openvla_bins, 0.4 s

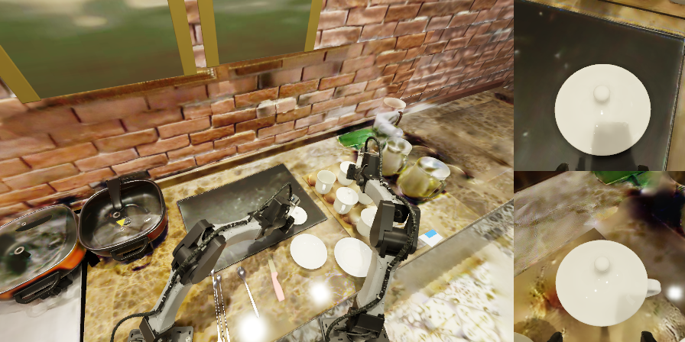R 452 -7 1029, 17 -21 96, 98 17 -14, 46. L 135 195 950, 52 6 85, 69 55 -47, 41. Camera 900, 1 -69 -72

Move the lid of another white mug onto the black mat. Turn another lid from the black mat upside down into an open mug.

130 123 134 128 128 128 123 133 125 133 128 127 127 114
